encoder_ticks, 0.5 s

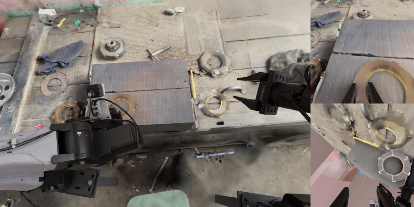R joints 6 69 43 -24 -37 100, 293 -173 152, 43 66 -62, -85 6 -53, 46. L joints -66 68 32 -43 -54 -76, 207 198 105, 78 24 -57, 28 -96 -3, 19. Camera 24 2 597, 40 11 -91, 14 -99 -5
2116,2839,2536,1775,1631,3186,46,1302,2820,2416,1555,1435,1189,19

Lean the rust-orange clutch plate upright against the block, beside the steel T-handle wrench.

2116,2839,2536,1775,1631,3186,46,1304,2782,2481,1447,1441,1193,13
